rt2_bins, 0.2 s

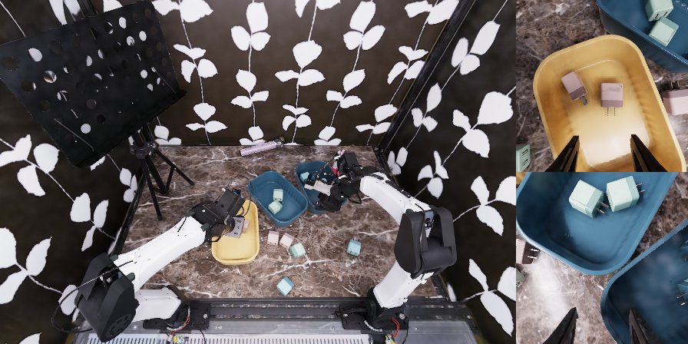R 354 -175 107, 17 43 -89, 92 -38 0, 50. L 260 144 114, 46 -13 -88, -29 -96 -1, 51. Camera -129 59 867, 64 0 -77, 0 -100 1

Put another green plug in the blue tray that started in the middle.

0 95 140 124 130 125 188 120 128 128 128 128 128 128 119
